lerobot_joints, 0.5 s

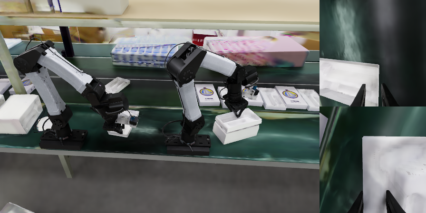R joints -61 72 46 -48 2 5, 119 -502 82, 10 -25 -96, -92 -40 1, 34. L joints -94 79 37 -33 -16 11, 30 22 33, 25 -28 -93, -94 17 -31, 25. Camera -703 -198 710, 80 5 -59, 6 -100 0
{"right_j1.pos": -61.0, "right_j2.pos": 72.5, "right_j3.pos": 46.1, "right_j4.pos": -48.4, "right_j5.pos": 1.7, "right_j6.pos": 5.1, "right_grip.pos": 36, "left_j1.pos": -94.0, "left_j2.pos": 78.5, "left_j3.pos": 37.0, "left_j4.pos": -32.9, "left_j5.pos": -15.8, "left_j6.pos": 10.6, "left_grip.pos": 27}

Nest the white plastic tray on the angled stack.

{"right_j1.pos": -61.2, "right_j2.pos": 74.0, "right_j3.pos": 42.9, "right_j4.pos": -43.8, "right_j5.pos": 0.5, "right_j6.pos": 4.8, "right_grip.pos": 32, "left_j1.pos": -94.4, "left_j2.pos": 81.8, "left_j3.pos": 34.4, "left_j4.pos": -25.7, "left_j5.pos": -16.1, "left_j6.pos": 10.1, "left_grip.pos": 27}
